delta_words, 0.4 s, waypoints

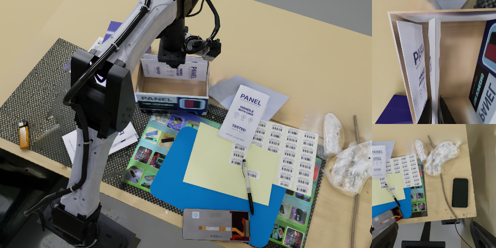R 332 474 45, 23 88 42, 87 0 -48, 92. L -31 684 473, 0 100 2, -8 2 -100, 9. Camera 780, 0 92 40, 100 0 0

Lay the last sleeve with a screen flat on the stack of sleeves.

R right 0 L left 6 up 111 near 22 tipaway 12 ccw 1 tipright 6 close 9
